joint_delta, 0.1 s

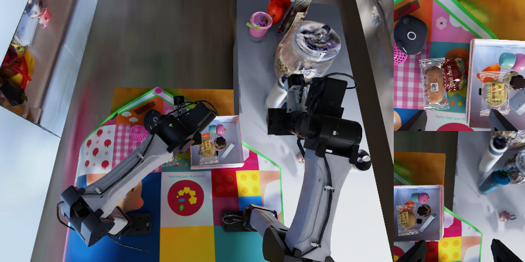R joints -14 77 99 -83 -6 -12, 281 -277 303, 49 0 -87, 0 -100 1, 71. L joints -46 95 90 -70 -16 -49, 282 8 182, 37 3 -93, 8 -100 0, 68. Camera 43 -26 889, 33 -2 -94, -2 -100 1

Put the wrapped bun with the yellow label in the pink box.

R500500500500500500501 L507480497472525534499
